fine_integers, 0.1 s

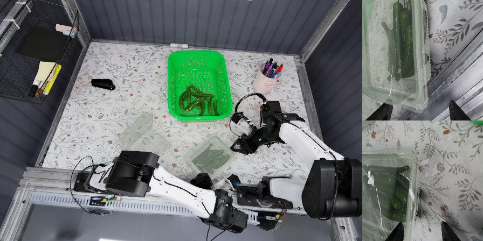R 177 -194 66, 1 55 -84, 72 -58 -37, 42. L 24 -78 54, 63 1 -78, -65 -54 -53, 65. Camera -158 12 854, 48 2 -88, 8 -100 2
17652,-19412,6564,-23875,-10174,-3116,4160,2422,-7848,5365,-23571,12890,-8352,6521

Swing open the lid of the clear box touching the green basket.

16221,-18179,8379,-22912,-10833,-2104,4158,3476,-9380,8103,-24438,11679,-8959,5956
